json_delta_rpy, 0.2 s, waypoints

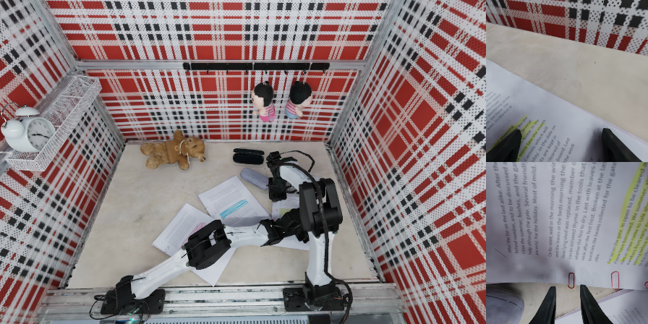R 386 -212 32, 2 2 -100, -100 1 -2, 26. L 274 -358 13, 35 -83 -45, -92 -39 0, 80. Camera -112 -52 899, 63 -2 -78, -2 -100 1

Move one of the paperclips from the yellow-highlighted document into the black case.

{"right": {"position": {"x": -3.3, "y": 0.2, "z": -23.7}, "rotation": {"roll": -0.4, "pitch": 0.9, "yaw": 0.0}, "grip": 0.27}, "left": {"position": {"x": -0.7, "y": 3.9, "z": -11.7}, "rotation": {"roll": 1.4, "pitch": 0.5, "yaw": 0.0}}}
